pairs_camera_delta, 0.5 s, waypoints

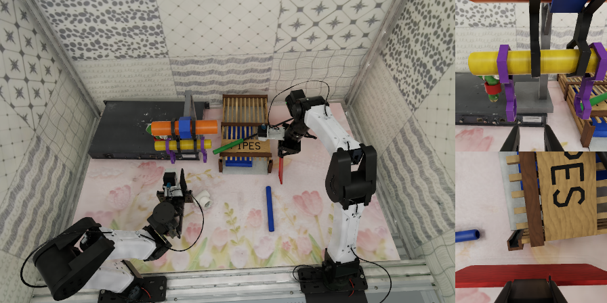R 190 -4 977, -25 51 82, 15 -82 56, 34. L -156 68 866, -1 -83 56, 100 -1 -1, 23. Camera 928, -2 -57 -82

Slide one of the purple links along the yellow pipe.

R: position x=-29 y=-9 z=-85 rotation rx=+6.6 ry=+18.2 rz=+44.4 grip=-34 | L: rotation rx=+0.0 ry=-0.1 rz=+0.0 grip=+1
